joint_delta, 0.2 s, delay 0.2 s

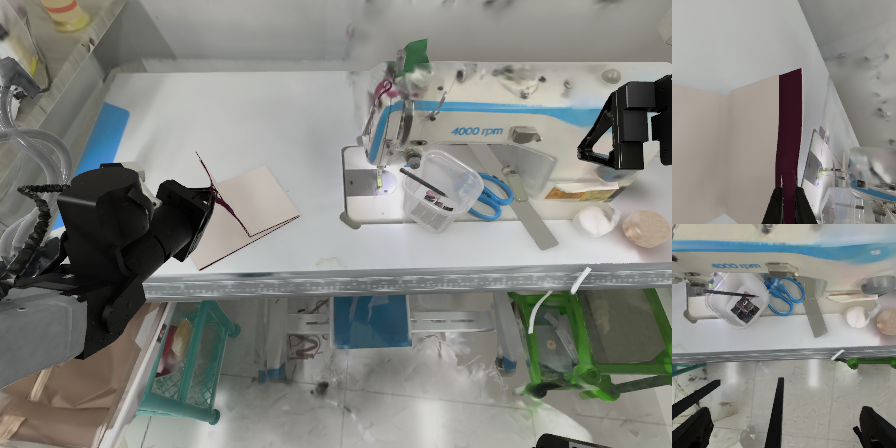R joints -13 78 97 -83 -6 -10, 279 -299 309, 46 -1 -89, -3 -100 0, 93. L joints -10 82 27 26 8 -64, 375 163 111, 84 -28 -47, 29 -50 82, 9. Camera 53 -4 566, 51 -4 -86, -3 -100 2

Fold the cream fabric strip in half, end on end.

L484530472520424497491
